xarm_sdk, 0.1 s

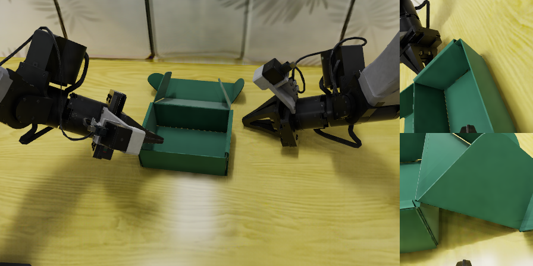R 331 -90 18, 18 89 -42, 98 -21 -3, 0. L 231 70 73, 7 -89 -46, -68 29 -67, 0. Camera -148 -21 514, 67 3 -75, 5 -100 0
right.set_servo_cartesian([331.5, -90.3, 17.9, -175.9, -65.2, 73.9])
right.set_gripper_position(0)
left.set_servo_cartesian([231.1, 69.9, 72.5, -124.3, -35.5, -153.7])
left.set_gripper_position(0)

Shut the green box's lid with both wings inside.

right.set_servo_cartesian([331.5, -90.3, 17.8, -175.9, -65.1, 73.8])
left.set_servo_cartesian([234.2, 72.0, 71.6, -124.2, -34.1, -152.7])
